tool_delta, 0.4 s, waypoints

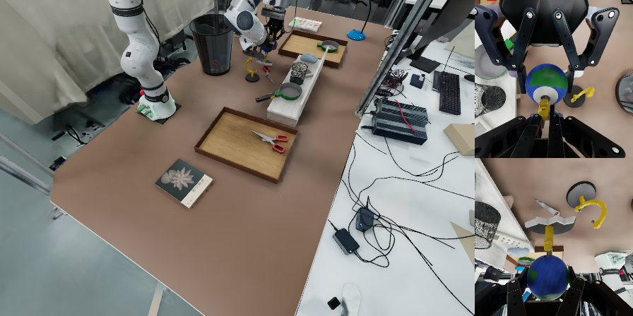R 160 617 1174, 39 65 66, -87 2 50, 64. L 180 627 1212, -16 95 -25, -87 -2 49, 9. Camera 866, -1 82 57, 100 1 0

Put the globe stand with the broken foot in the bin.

R500500487500500500460 L501500501501500500491
